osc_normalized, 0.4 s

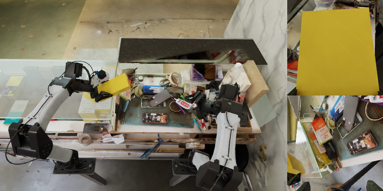R 242 -270 261, 54 57 -63, -40 -49 -78, 73. L 326 131 268, 28 -80 -52, -96 -29 -8, 86. Camera -173 -45 938, 56 0 -83, 1 -100 1

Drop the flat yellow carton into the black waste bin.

[-0.021, 0.259, 0.077, 0.115, -0.030, 0.207, -0.69, -0.155, -0.265, -0.006, -0.035, 0.038, -0.222, -0.53]
